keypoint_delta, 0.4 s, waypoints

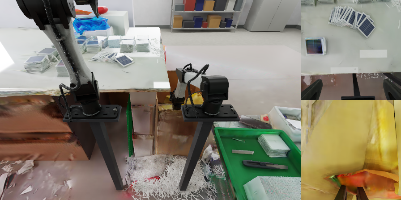R 193 876 778, 2 100 3, 100 -2 2, 14. L -269 115 688, 2 89 45, 100 -2 -1, 94. Camera 1205, 0 64 77, 100 0 0

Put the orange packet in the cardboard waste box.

R493500497499499489490501490 L500500500
